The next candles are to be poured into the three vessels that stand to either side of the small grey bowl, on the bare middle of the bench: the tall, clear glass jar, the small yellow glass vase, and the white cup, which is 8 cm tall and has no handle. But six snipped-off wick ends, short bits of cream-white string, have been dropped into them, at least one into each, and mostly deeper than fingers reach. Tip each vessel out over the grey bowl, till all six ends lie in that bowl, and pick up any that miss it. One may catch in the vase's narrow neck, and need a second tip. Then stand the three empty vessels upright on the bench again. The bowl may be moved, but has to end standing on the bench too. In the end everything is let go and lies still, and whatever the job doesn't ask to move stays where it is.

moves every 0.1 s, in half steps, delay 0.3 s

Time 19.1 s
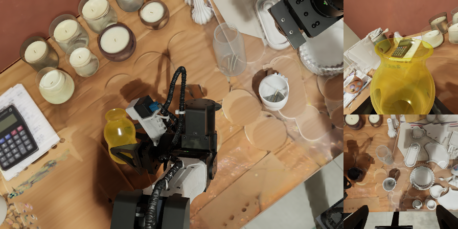C567 R517652343475588540584499555094 L424703312404513523527549583060

L429534477551486495490
L430542478548488496490
L439536484547492497490
L451526492547496497490
L462522496542502498490
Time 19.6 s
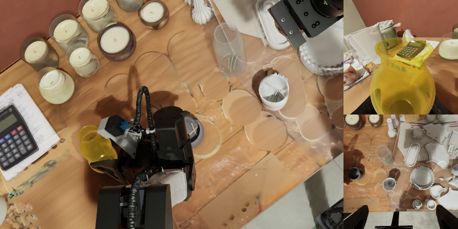C567 R517652343475588540584499555094 L410707306401509512514528595060

L467518500537504498490
L475512502531506496490
L481512504528508497490
L484512506525510498490
L487518506523510498490
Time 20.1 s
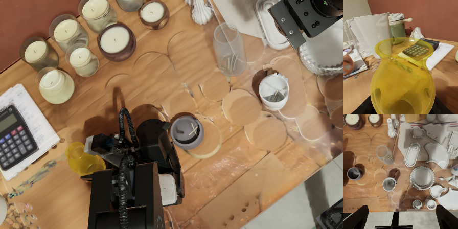C567 R517652343475588540584499555094 L402713303400507505506515599060

L485518505521510497490
L487508506519510496490
L487508508518512498490
L489512510518512498490
L490512508517512497490
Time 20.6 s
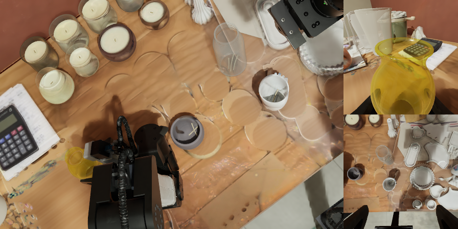C567 R517652343475588540584499555094 L400717302400506504504510599060

L492506509517512497490
L492504509512512496490
L492506509512512496490
L492506509512512496490
L492506509512512496490
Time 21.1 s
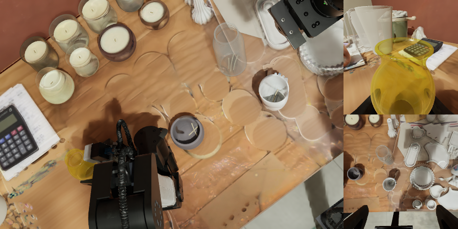C567 R517652343475588540584499555094 L400718302400506503504507600060

L493504507512512496490
L497504508509510497490
L500504507506508499490
L500504507503506499490
L499502504
hold
